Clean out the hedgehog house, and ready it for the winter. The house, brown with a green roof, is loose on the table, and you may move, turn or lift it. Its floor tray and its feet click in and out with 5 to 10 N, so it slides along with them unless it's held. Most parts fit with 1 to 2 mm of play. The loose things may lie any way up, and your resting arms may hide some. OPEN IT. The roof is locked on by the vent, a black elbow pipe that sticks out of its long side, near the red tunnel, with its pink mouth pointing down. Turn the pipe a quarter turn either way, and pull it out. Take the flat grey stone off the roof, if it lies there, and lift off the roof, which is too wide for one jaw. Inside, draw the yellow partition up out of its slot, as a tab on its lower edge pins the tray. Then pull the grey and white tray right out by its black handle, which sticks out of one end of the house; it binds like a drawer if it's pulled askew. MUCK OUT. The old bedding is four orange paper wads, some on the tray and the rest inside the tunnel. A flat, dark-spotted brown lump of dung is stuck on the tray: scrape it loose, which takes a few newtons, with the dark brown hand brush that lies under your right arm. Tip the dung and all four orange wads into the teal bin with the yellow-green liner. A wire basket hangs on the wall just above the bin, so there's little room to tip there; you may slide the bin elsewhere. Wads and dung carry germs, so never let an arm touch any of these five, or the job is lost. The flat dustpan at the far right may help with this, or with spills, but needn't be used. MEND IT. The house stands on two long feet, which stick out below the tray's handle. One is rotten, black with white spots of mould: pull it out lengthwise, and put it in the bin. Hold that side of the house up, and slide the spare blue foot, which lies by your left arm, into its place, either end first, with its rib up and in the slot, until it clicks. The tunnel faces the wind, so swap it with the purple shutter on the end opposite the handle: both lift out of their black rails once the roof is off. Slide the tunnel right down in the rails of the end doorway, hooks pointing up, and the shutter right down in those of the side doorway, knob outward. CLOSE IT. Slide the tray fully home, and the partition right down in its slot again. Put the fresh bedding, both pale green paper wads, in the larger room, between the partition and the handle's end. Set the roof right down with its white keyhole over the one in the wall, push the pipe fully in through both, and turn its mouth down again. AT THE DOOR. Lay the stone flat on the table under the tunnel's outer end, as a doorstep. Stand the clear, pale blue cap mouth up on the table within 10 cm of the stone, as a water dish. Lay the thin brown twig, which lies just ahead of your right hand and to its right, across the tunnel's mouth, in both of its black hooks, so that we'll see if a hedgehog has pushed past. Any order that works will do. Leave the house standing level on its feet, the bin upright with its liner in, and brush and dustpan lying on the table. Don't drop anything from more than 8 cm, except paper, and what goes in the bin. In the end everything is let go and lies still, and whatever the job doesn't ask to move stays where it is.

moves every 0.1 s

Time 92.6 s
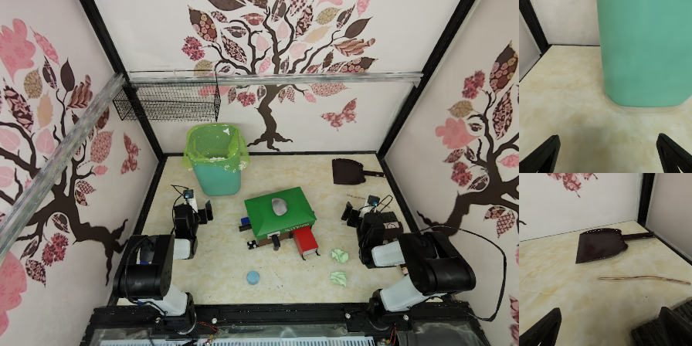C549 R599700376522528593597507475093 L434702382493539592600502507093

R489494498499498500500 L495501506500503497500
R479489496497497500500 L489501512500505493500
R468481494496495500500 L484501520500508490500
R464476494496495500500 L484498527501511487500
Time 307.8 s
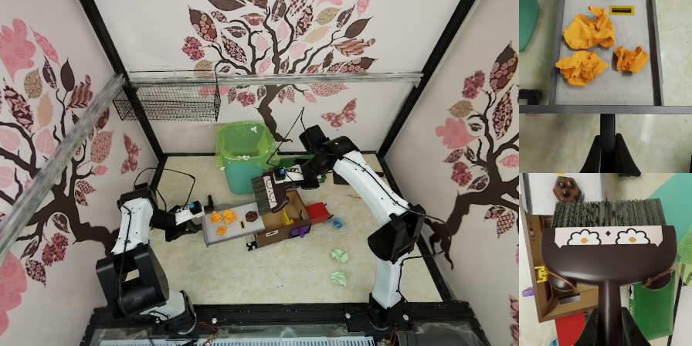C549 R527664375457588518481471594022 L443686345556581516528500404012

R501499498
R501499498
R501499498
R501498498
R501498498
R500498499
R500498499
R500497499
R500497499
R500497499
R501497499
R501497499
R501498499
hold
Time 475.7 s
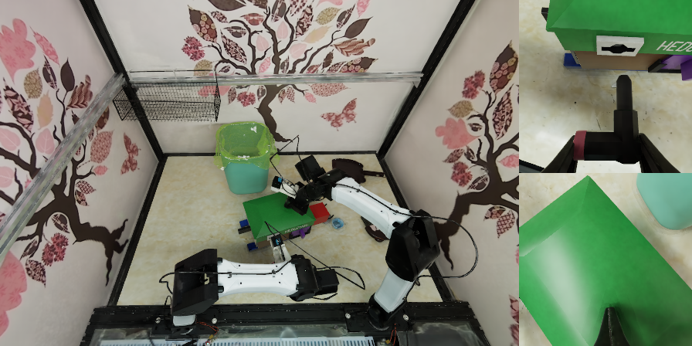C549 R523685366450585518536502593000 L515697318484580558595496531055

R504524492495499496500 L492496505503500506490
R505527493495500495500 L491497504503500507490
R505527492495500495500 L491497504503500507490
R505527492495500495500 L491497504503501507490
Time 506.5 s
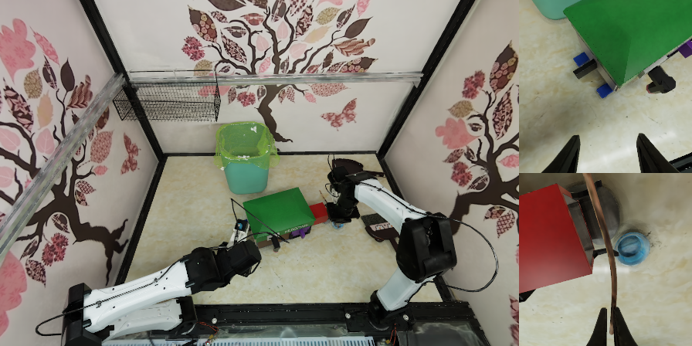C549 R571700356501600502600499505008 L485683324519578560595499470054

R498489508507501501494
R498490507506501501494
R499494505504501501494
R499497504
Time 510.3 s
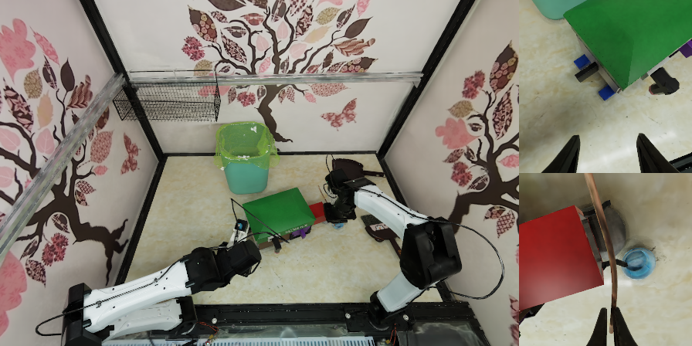C549 R568701359499599513600500504008 L485683324519578560595499470054

R501498494494499500494
R502496496494499500494
R503495498495500500494
R504496499496499500494
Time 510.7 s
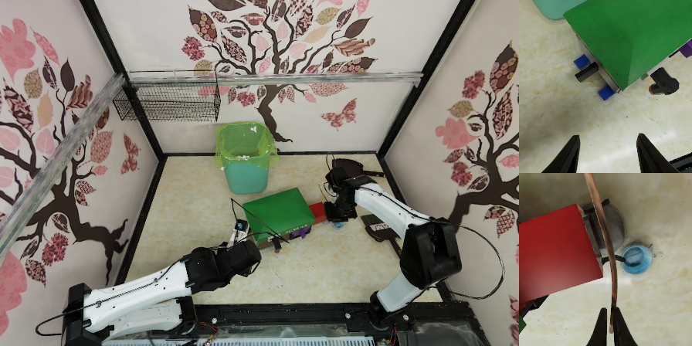C549 R569699359500599512600500504008 L485683324519578560595499470054

R506498498495499500494
R505500498495499500494
R504501499496499500494
R501503498496499500494
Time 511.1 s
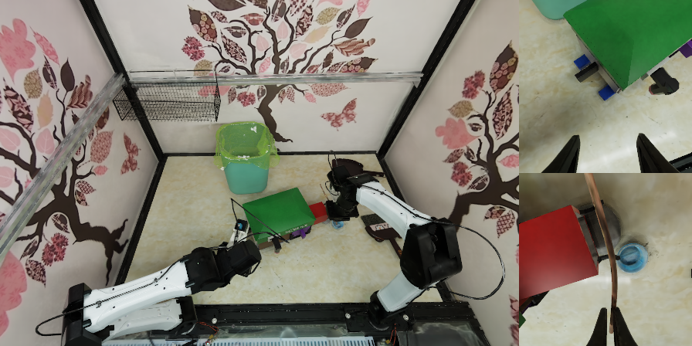C549 R570698359500599511600499504008 L485683324519578560595499470054

R501504498496499500494
R501504498496499501494
R501504498496499501494
R500503499497499501494
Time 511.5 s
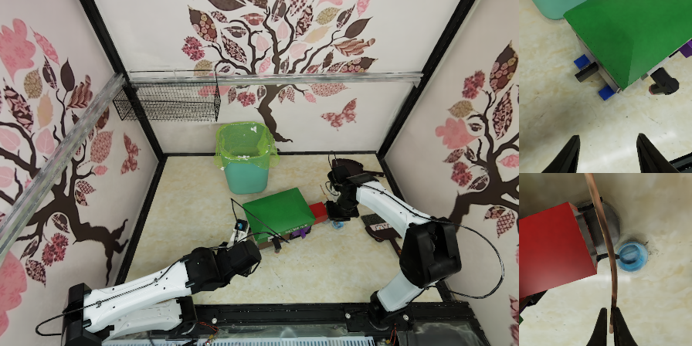C549 R570698358500600509600500504008 L485683324519578560595499470054

R500502499
hold
hold
hold
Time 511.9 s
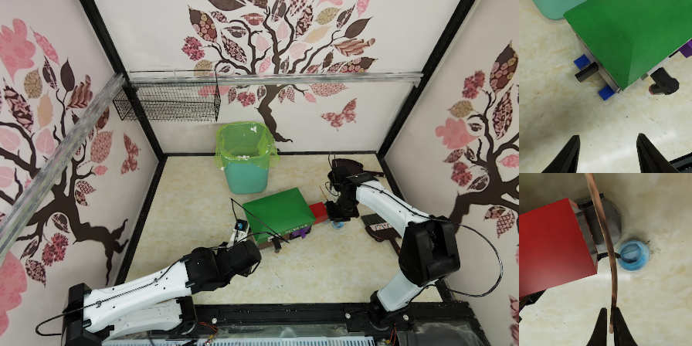C549 R570699358499600508600500505008 L485683324519578560595499470054

hold
hold
R503500501500496499494
R505500502500492499494
R506502502500490499494
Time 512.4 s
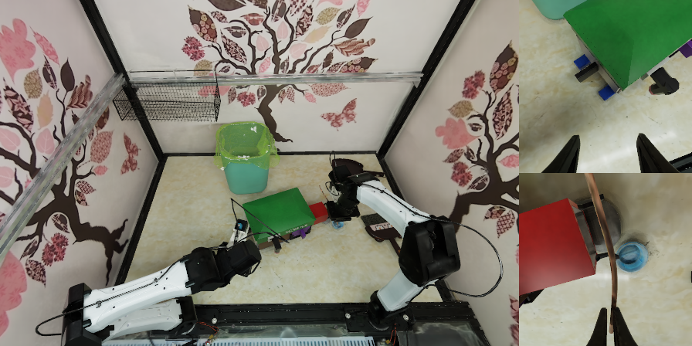C549 R571699358499600508600500509008 L485683324519578560595499470054

R506505502500490500494
R503508501500493500494
R501511500500495500494
R500512500500497500494
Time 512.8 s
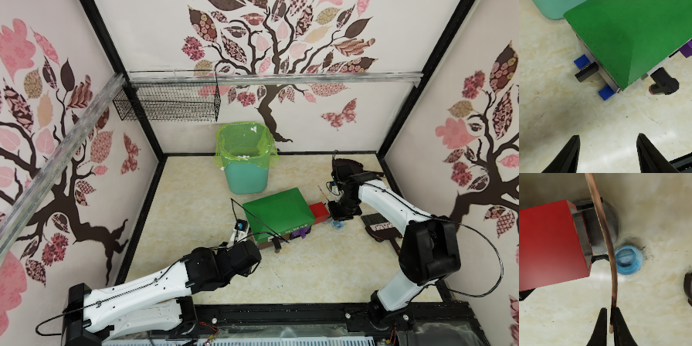C549 R572699359499600508599500515008 L485683324519578560595499470054

R500515498
R500517497
R500516497
R499516498
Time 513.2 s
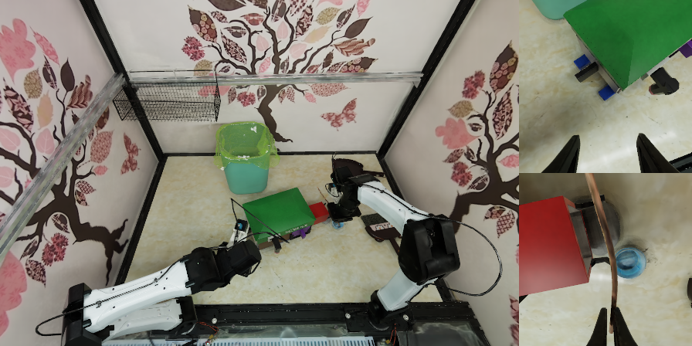C549 R572701359499600508599500516008 L485683324519578560595499470054

R499515498
R498516497
R498517496
R498514497
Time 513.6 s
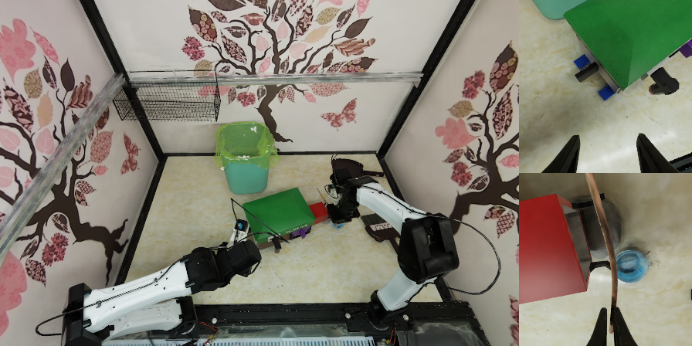C549 R572704359499600508599500516008 L485683324519578560595499470054

R499512497
R499509497
R499508496
R499508496
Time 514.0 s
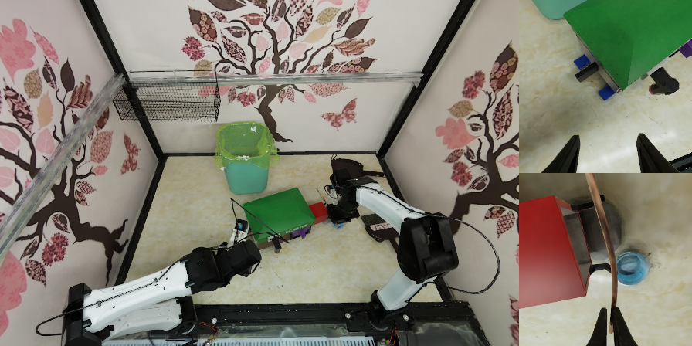C549 R572704360499600509599500516008 L485683324519578560595499470054

R499508495
R499506496
R499504498
hold
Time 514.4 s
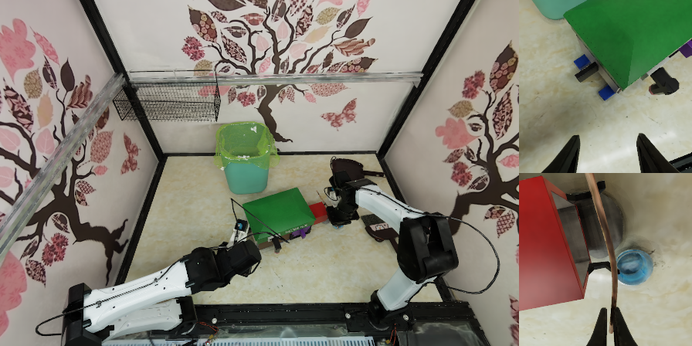C549 R572706359499600508599500516008 L485683324519578560595499470054

hold
hold
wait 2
R499501499
R498503499
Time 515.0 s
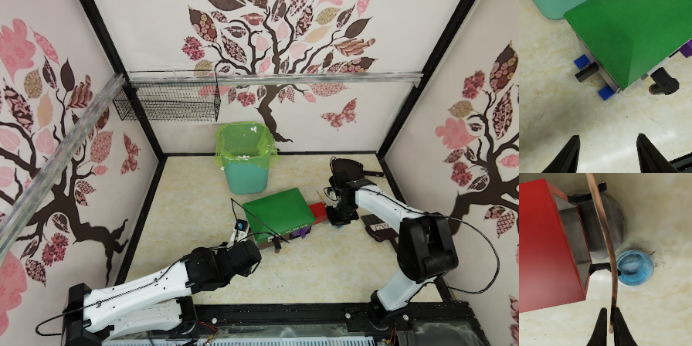C549 R572706359499600508599500516008 L485683324519578560595499470054

R497504499
R497505498
R498505499
R499506500
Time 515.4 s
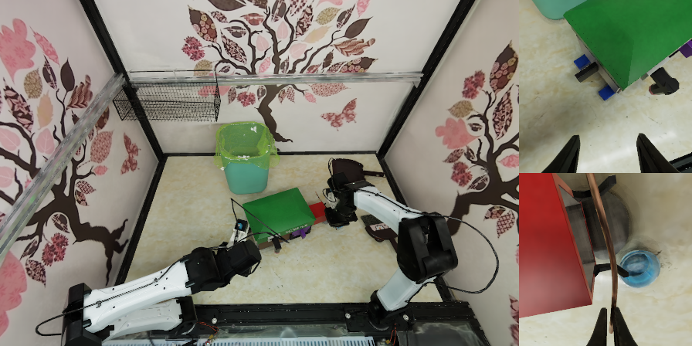C549 R571708358499600508599500516008 L485683324519578560595499470054

R499504500
R499503500
hold
hold
